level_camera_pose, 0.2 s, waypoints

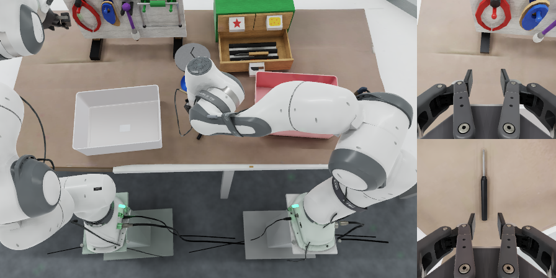R -30 1018 485, 0 100 -1, 87 -1 -49, 36. L -497 767 717, -4 87 49, 100 0 8, 44. Camera 1110, -1 92 38, 100 1 0
R492755371500600499587499451036 L376692429496587549600500508044

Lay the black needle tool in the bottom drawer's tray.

R494755370500600500587500451036
